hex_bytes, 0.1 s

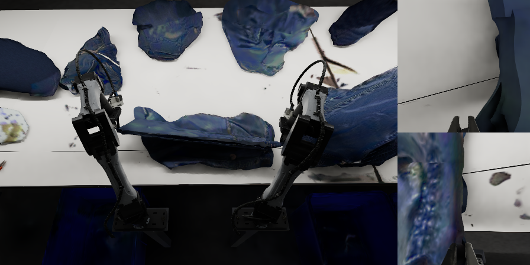R 341 834 474, -20 96 -20, 96 16 -22, 10. L -362 839 546, 17 98 -13, 97 -19 -16, 10. Camera 952, -1 85 52, 100 1 0

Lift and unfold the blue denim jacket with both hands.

8008008007F37FE804F23800800800800800800F22
